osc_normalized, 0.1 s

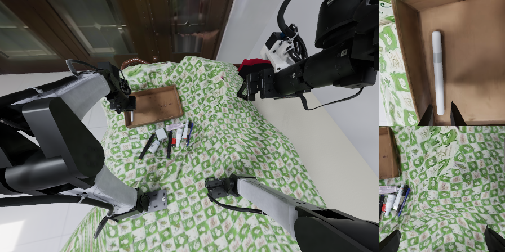R 278 -233 326, 46 1 -89, 0 -100 -1, 92. L 428 243 79, 22 8 -97, -1 -100 -9, 18. Camera 89 17 568, 39 -13 -91, -15 -99 7

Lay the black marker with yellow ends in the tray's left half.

[0.000, 0.000, 0.000, 0.000, 0.000, 0.000, -1.00, -0.090, -0.028, 0.008, -0.021, 0.012, -0.048, 0.61]
